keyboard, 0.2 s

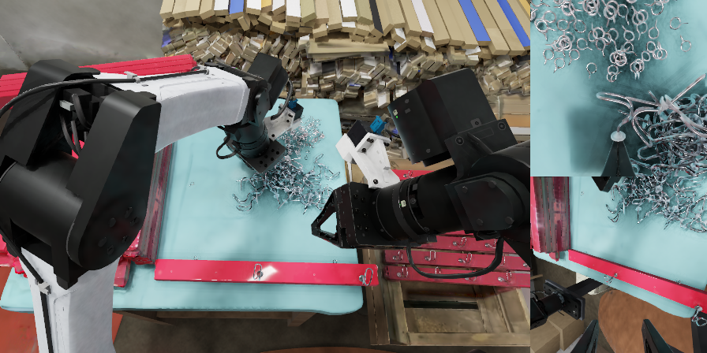R 85 392 139, -51 85 13, 86 50 12, 41. L -8 554 333, 15 98 12, 69 -1 -72, 1. Camera 569, 0 88 48, 100 0 0

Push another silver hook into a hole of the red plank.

L> r2 x1
